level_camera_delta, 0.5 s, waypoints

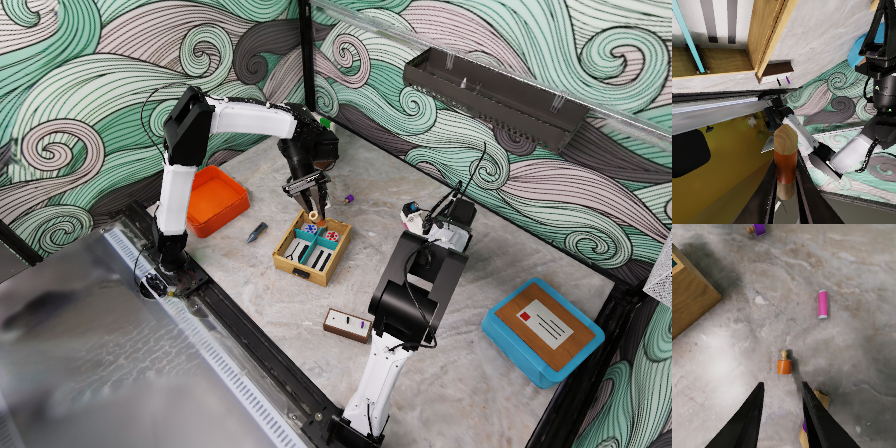R 187 762 543, -24 82 52, 92 1 39, 40. L -44 630 544, 30 41 -86, 91 -40 12, 20. Camera 821, 0 77 64, 100 0 0

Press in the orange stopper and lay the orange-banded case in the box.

R500527507501499499501 L500500500500500500488
